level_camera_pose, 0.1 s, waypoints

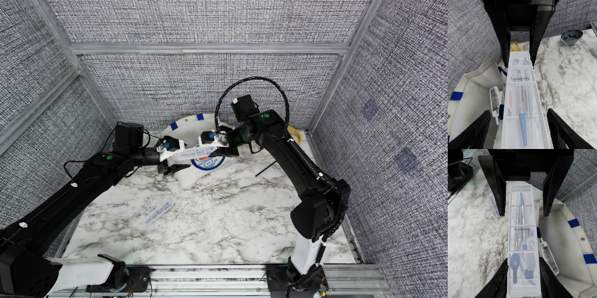R -47 499 409, -77 63 7, -22 -37 90, 37. L -139 509 392, 82 44 37, 22 36 -91, 74. Camera 795, 0 77 64, 100 0 0
R488625352423563507478463590037 L465627348582544537522536409074

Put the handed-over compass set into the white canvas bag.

R488627353423563507479464591000 L466628348582544536522535409074
